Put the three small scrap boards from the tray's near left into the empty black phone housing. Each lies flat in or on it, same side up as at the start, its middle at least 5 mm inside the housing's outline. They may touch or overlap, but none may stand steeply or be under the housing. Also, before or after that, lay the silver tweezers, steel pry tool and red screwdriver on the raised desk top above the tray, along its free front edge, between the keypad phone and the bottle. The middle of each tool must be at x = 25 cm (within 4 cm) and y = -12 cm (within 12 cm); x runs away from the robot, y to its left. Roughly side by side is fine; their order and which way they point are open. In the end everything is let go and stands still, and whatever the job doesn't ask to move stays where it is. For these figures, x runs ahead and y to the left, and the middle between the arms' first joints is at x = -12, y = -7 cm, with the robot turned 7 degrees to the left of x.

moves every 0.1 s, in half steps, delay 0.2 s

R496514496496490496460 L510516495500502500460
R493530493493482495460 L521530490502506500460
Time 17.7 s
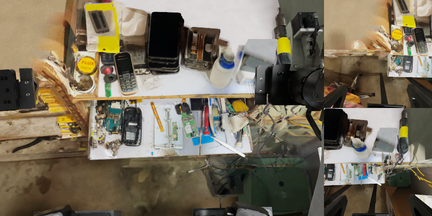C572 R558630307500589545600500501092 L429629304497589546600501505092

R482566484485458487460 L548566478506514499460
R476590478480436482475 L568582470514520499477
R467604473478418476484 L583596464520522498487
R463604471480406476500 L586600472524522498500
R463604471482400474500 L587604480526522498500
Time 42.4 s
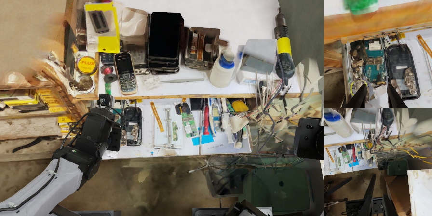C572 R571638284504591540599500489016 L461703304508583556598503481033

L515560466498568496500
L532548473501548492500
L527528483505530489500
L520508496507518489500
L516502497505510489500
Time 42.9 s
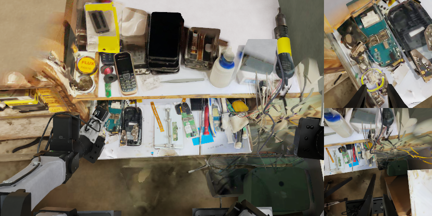C572 R571638284504591540599500489016 L454714298522587544584506447033

L513504489501508490500
L513504485499506490500
L512506481497506490500
L512508479497506490500
L510506483497506490500
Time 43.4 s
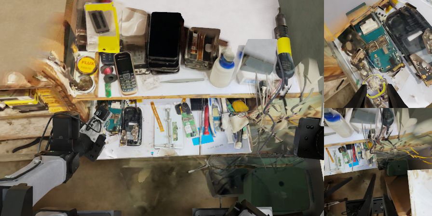C572 R571638284504591540599500489016 L455714300524585547582508444033

L509502489497504492500
L506500497
L504500498
hold
hold
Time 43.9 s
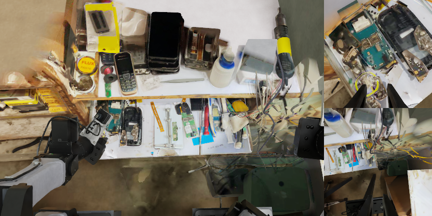C572 R571638284504591540599500489016 L457714298529584545581504441033

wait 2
L497508494496498502500
L499516490492498503500
L499520486490498503500
L497520484490498503500
L497514490492498503500
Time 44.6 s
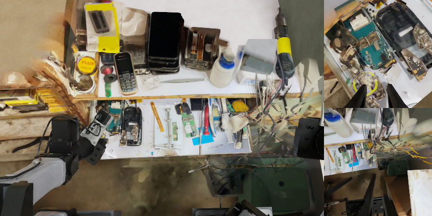C572 R571638284504591540599500489016 L457716297529586543581502441033

L497512492494498503500
L497508494
L498504496
hold
hold
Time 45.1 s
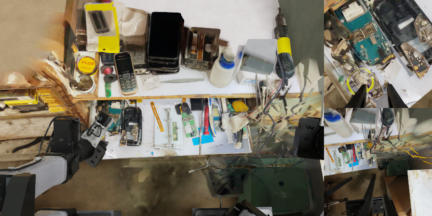C572 R571638284504591540599500489016 L457718295529587540581500441033

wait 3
L496502498
L496502498
L496502498
L496502498
hold
hold
L500502498498500500495
L500502498498500500495
L500502498498500500490
L502502496498500500490
L504502496498502498490
L506502495498502498490
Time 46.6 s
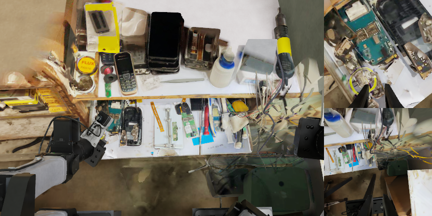C572 R571638284504591540599500489016 L456718296527587541582502442023

L506502495498502498490
L506502495498502498495
L503502494498502498495
L504502496498502498495
L504502496498502498505
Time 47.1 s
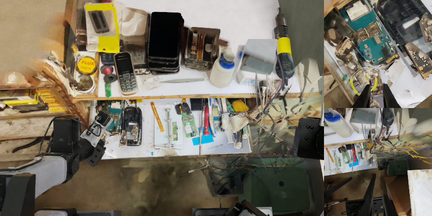C572 R571638284504591540599500489016 L455718296527587541582502443020

L504502496
L504502496
L504502496
L504502496
L504500496
L504500498
hold
L502494504502502498500
L503488508506502497500
L503482510508502499500
L501476512512500499500
L505454516516498501500
L510436519520494500500
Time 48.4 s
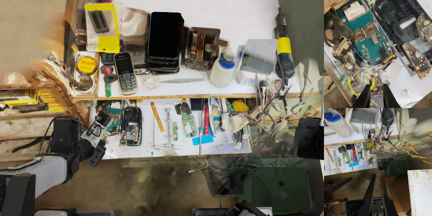C572 R571638284504591540599500489016 L456718295528587540581500442020

L537426527518476498500
L555434527510456499500
L575454529500434498500
L576460545500414498500
L560472559506412497500
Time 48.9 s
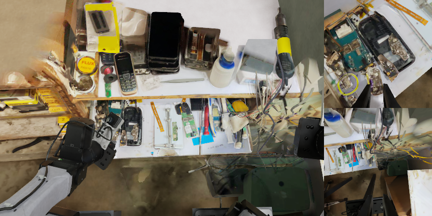C572 R571638284504591540599500489016 L467710293530586542582500442020

L538488561510416497500
L505498554514434499500
L493496553520452498500
L497480555524468496500
L499476552524478496500
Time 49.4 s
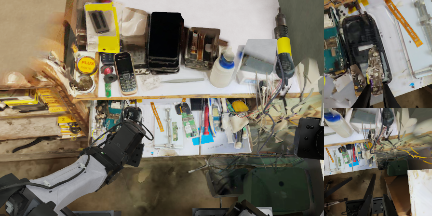C572 R571638284504591540599500489016 L479713293514590541596498472020

L498476544520484498500
L500474542520488498500
L500474542520488498500
L500474542520488498500
L499482536516490501500
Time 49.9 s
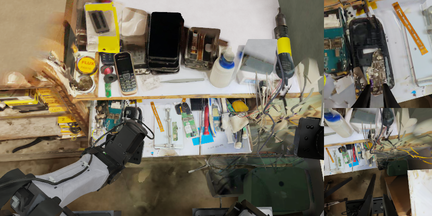C572 R571638284504591540599500489016 L479713295511589543598498479020

L499492528510492503500
L498500518506496503500
L497502512
L499496512
L501496510
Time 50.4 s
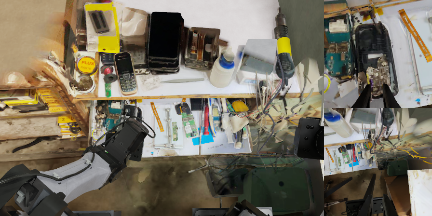C572 R571638284504591540599500489016 L478713297508588547598501482020

L499496508
L499496508
L499496506
L499496506
L499496506
L498498504
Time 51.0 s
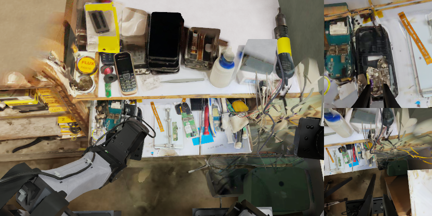C572 R571638284504591540599500489016 L478713298508587548598501483020

hold
hold
hold
hold
hold
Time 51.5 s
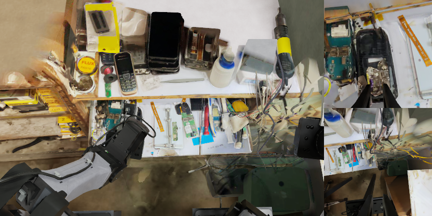C572 R571638284504591540599500489016 L479713299508587549599501483020

L500500498498500500514
L500500498498500500506
hold
hold
hold
hold
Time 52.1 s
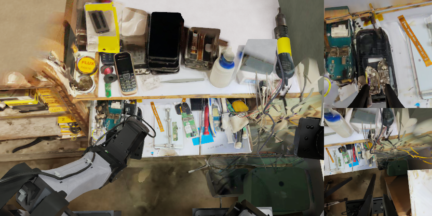C572 R571638284504591540599500489016 L479713299508587549599501483026

hold
L500492500
L502484500
L516464499
L532444497502500496500
L569438486501496494500
L598448471499492494500
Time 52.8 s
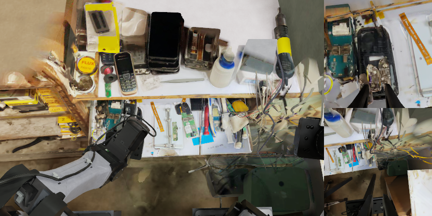C572 R571638284504591540599500489016 L480710298508587548598501483026

L619466459496486496500
L623482457496480498500
L617496465494476501500
L612500476496476500500
L608504498498478502500
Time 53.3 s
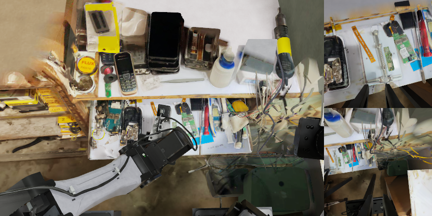C572 R571638284504591540599500489016 L505702293514586548598495481026

L605508510498482504500
L584526514499486506500
L561538510501490506500
L524552502501494508500
L504556500501496508500
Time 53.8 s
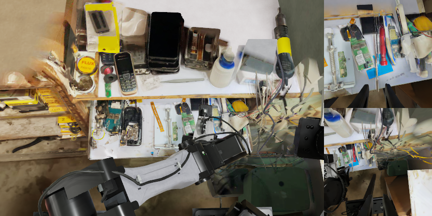C572 R571638284504591540599500489016 L533703294513587548599491489026

L496544498501496506500
L500530502
L502518502
L502514502
L498512500
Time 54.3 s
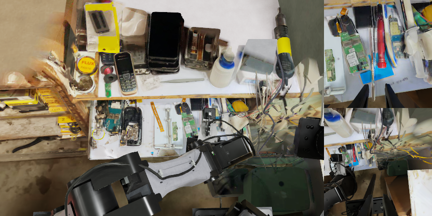C572 R571638284504591540599500489016 L533710293509588547599495490026

L498514500
L498512500
L498512500
L498512500
L498508498
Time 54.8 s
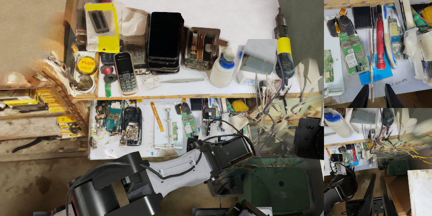C572 R571638284504591540599500489016 L533711294509588548599495491026

hold
hold
hold
L496502498
L496502498
